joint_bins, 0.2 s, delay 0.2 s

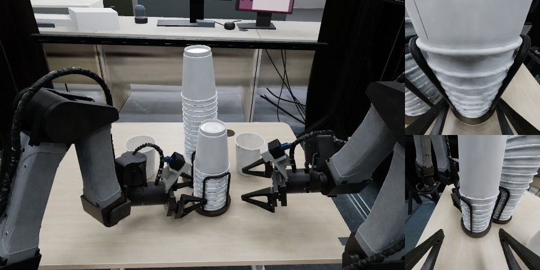R joints 4 92 20 30 -72 -41, 246 -134 93, 17 96 -20, 99 -17 1, 93. L joints -37 122 30 78 37 10, 268 -16 47, 25 -94 -21, -97 -26 -1, 74. Camera -248 -1 553, 84 -4 -54, -3 -100 2

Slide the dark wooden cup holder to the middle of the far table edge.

128 128 128 128 128 128 255 120 133 142 121 94 120 188
